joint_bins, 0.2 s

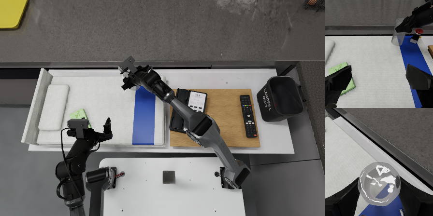R joints 47 136 -139 -1 50 2, 447 168 176, 50 51 -70, 71 -70 0, 61. L joints 14 32 -35 -21 44 23, 212 283 240, 84 -3 -54, -4 -100 -1, 95. Camera 13 -9 933, 34 3 -94, -1 -100 -4

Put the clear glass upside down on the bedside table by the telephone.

125 123 120 128 128 131 53 128 128 128 128 128 128 245
